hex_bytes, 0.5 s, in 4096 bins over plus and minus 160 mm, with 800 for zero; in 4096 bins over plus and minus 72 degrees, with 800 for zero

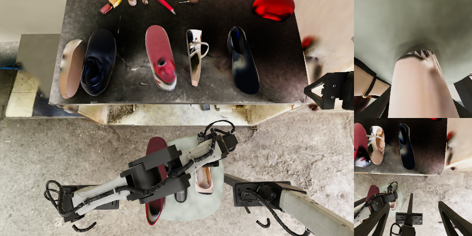R 345 333 146, -4 91 42, 100 2 6, 93. L 120 760 -34, -1 93 -36, 100 4 7, 64. Camera 638, 1 97 23, 100 -1 0

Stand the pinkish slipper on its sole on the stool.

8008008008008008000257FA8027FD7FE7FD7FF206
